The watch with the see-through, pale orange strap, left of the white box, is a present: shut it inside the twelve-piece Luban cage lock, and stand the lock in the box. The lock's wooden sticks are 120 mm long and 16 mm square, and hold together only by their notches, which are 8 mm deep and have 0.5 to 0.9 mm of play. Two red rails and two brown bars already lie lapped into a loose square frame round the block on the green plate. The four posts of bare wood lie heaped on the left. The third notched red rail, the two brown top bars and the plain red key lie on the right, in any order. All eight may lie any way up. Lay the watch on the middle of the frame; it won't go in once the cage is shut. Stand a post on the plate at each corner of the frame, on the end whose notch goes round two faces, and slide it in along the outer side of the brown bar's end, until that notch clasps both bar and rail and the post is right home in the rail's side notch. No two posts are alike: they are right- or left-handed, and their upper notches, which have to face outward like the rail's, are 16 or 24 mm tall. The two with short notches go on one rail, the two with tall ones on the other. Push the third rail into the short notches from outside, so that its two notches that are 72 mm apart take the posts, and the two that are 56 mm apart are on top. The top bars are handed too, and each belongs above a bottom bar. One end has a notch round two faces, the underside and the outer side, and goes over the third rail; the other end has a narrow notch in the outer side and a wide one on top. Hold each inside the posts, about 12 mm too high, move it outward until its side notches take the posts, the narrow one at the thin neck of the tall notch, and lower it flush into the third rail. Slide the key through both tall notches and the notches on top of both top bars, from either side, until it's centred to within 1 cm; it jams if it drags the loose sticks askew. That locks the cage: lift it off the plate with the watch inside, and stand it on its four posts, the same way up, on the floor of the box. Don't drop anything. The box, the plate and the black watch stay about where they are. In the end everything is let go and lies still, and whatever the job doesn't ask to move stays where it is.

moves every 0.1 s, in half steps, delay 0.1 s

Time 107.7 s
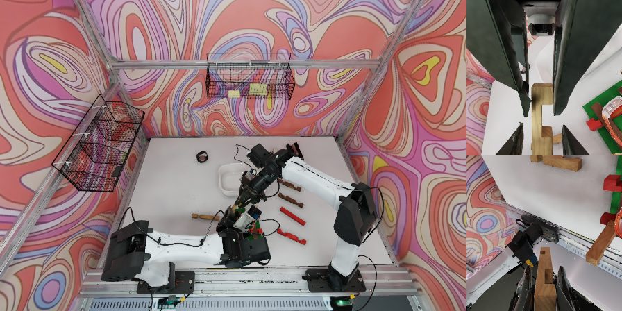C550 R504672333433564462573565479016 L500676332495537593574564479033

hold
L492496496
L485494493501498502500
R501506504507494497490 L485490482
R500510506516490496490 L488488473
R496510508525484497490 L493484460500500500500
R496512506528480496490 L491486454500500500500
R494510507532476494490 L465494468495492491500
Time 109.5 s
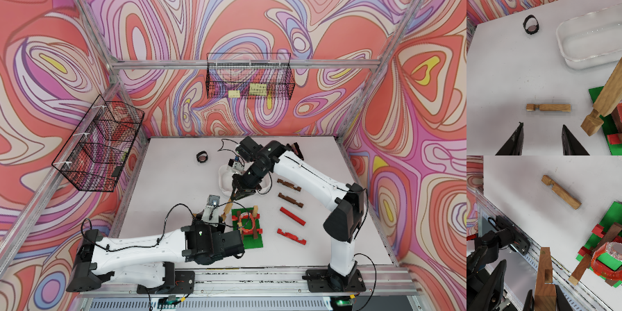C550 R501668338447582477573557538016 L476672327490560579598520498033

R503512520531468491490 L453552494464474473500
R505514519529466491490 L462552495464474473500
R505514519529466491490 L468554495462476472500
R503516520529464491490 L473556495462478472500
R503516520526464490490 L474556495463478471500
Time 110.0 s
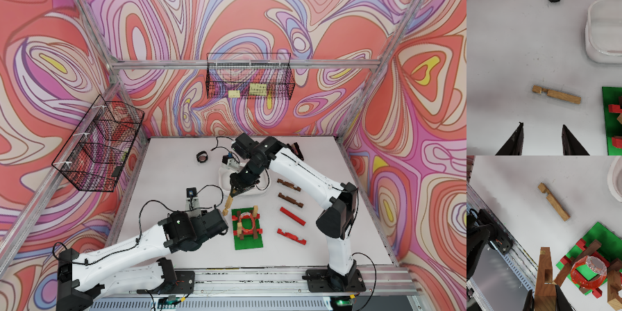C550 R500668342453587483566547558016 L466676328487574566599502517033

R501518521526464490490 L482554496463480471500
R504520522526464490490 L486554497465480470500
R505524519526464490490 L491554499465478470500
R503524520524462491490 L494554500465478468500
R500526522524462491490 L499552503466476468500
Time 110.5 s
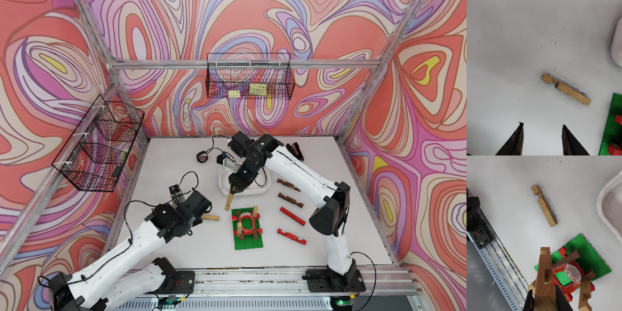C550 R500669346459590489554534577016 L458682330489586550591489540033

R497528520524462491490 L501554504466474468500
R498532518522462492490 L507552506466474466500
R497532516522462492490 L507552508468472465500
R495534515521462494490 L511550511470470464500
R492536514521462494490 L516544513471468464500
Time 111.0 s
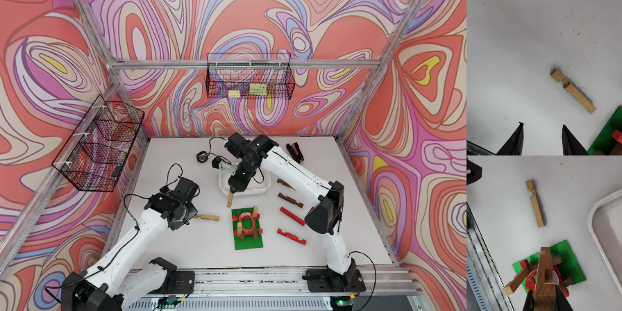C550 R500672349464593493537521590016 L454690332495595531577484562033

R489540511519464495490 L519542516471466464500
R490548508517464494490 L522540519473464463500
R491552505514466492490 L529536525475462462500
R491554505515468494490 L531534527476460464500
R493554503515470494490 L534534528476460464500
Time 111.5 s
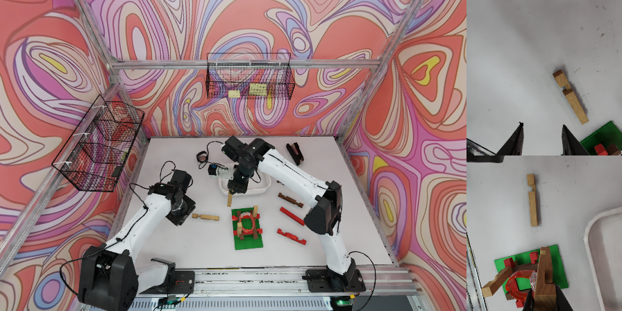C550 R499676350467594496518510598016 L454698336506599514557485581033

R492554501513470495490 L536536527476460464500
R491542499514472497490 L535536525477460466500
R491538499515474499490 L537536525477460468500
R494538496512476498490 L539534524480462469500
R496534495513478500490 L540534521481464471500
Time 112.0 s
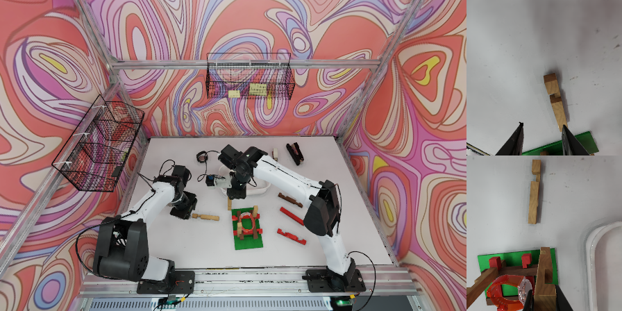C550 R498686349472596496503505600016 L458704341519598504533490594033

R496518500511484502490 L532524516486472475500
R499514498510486503490 L528522511488478479500
R499506498510488503490 L524522508489480481500
R501504497508490504490 L525526503487482483500
R502500495508492504490 L522524500486486486500
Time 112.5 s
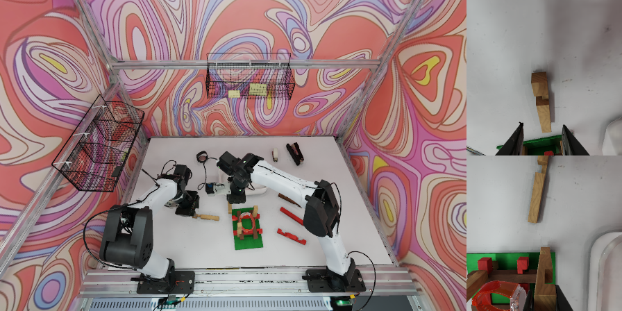C550 R498692348474597497494502600016 L461708344528596502518493598033

R505496496506494504490 L519524495487490488500
R507496495505496502490 L519524489487492488500
R507496495 L520526486488494490500
R508500493 L521528481488496490500
R506496493 L518528478486498490500
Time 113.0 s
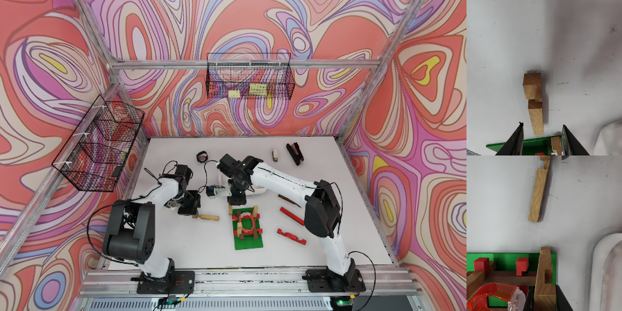C550 R498695348474597497493501600016 L463710346531595502513494599033

R504494494 L512524476486498492500
R505494496 L512520476486498492500
R505494496 L512518476486498492500
R505494496 L512518476486498492500
R505494496 L512518476486500492500
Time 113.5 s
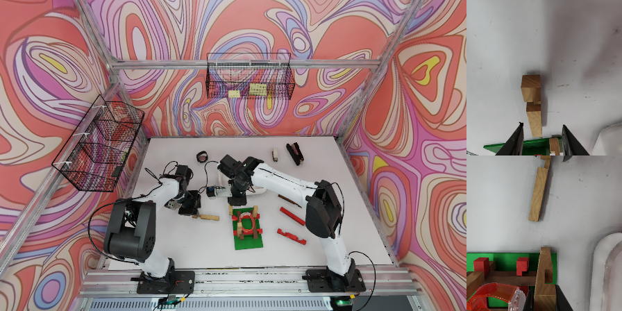C550 R499695347474597498493501600016 L463711346532595501512495599033

R503494497 L509516479489500493500
R501494497 L508510486494500496500
R500494500 L504504492
hold
hold
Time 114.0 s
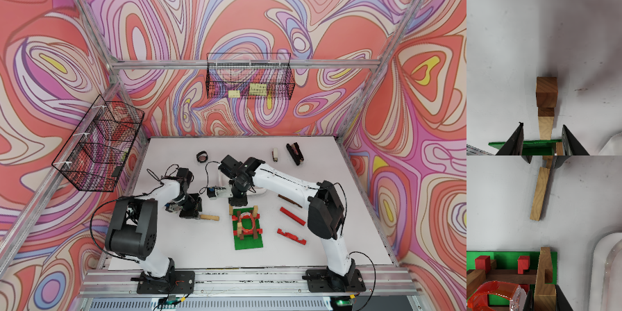C550 R499694347473596498492500600016 L465714343534594497511499599033

hold
hold
R505502496 L503506503
R510502492 L510514505502502499500
R516504485 L512522504
R518504485 L511526502
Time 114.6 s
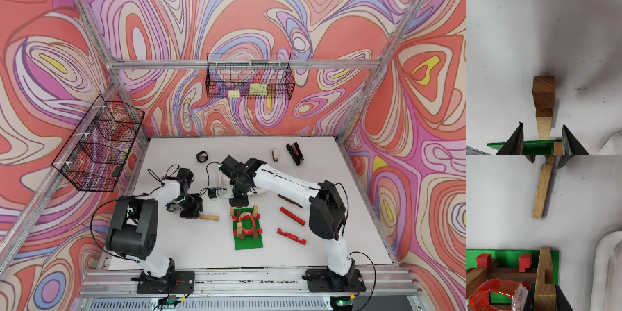C550 R500695346474597498491500600016 L466714343535594497512498599033

R509502490 L505518502
R507500495 L505516502
R504502499 L505518502
R506502498 L506518498
R510502498 L504516499
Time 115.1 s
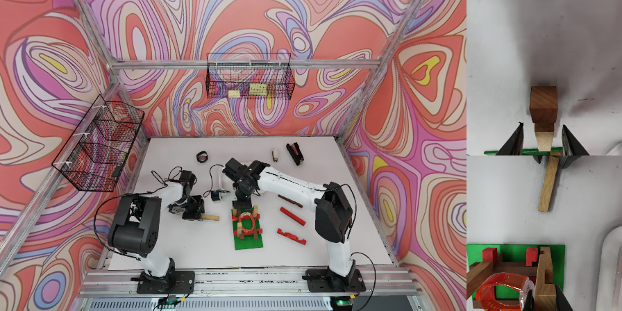C550 R503695344474596498491500600016 L467718343535594497512498599033

R513502500 L504512499498500501500
R516502496 L503508501
R518502496 L502506499
R513502500
R508502504
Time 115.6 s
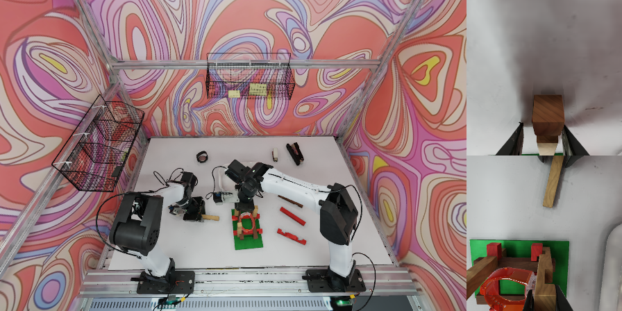C550 R505695342474596498491499600016 L468720343535594496513499599033

R503502507
R503502507
R502502506
R501502504
hold
hold
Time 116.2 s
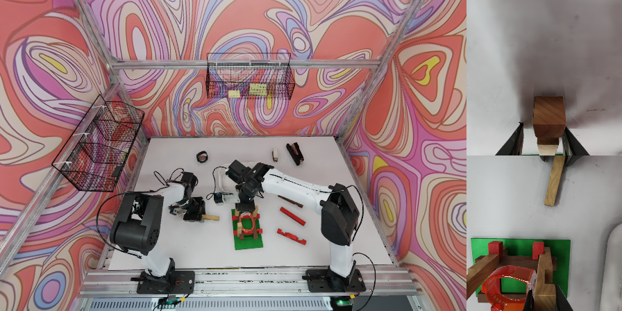C550 R505695342473596498491499600016 L468720342535594496513500599033

hold
R503502501498502501490 L499500503500500500467
R504504500 L499500503500500500467
R504504499 L499500503500500500486
L499500503502500499486
R501502491 L499500503502500499486
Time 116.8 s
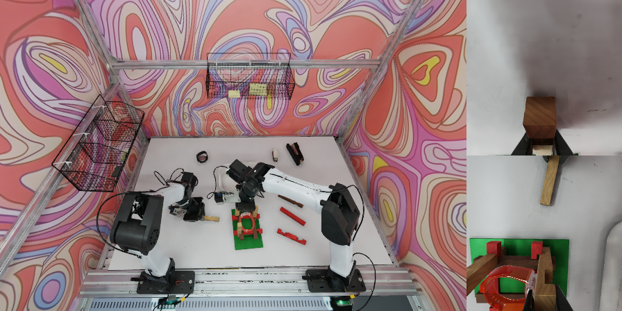C550 R506695342473596498491499600016 L468720342535594496513500599016

R499502485
R497502482
R500502478
R502504476
R502504476
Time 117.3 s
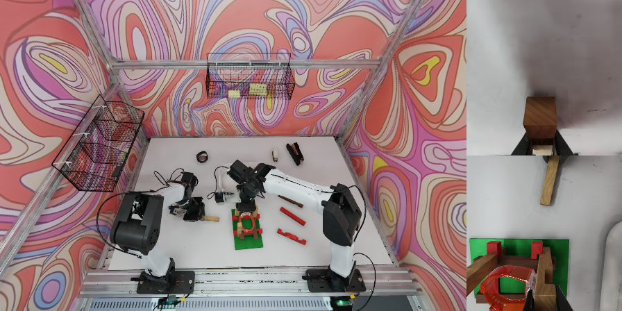C550 R506695342472596499492498600016 L468720342535594496513500599016

R500502478
R499502481
R500504483
R500504483
R500504483
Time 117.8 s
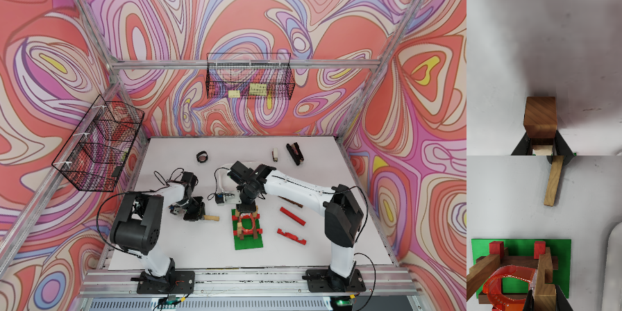C550 R506695341472596499492498600016 L468720343535594497513499599016

R501502485 L500500496
R502502489 L500500496
R501502491
R502502493
R502502493
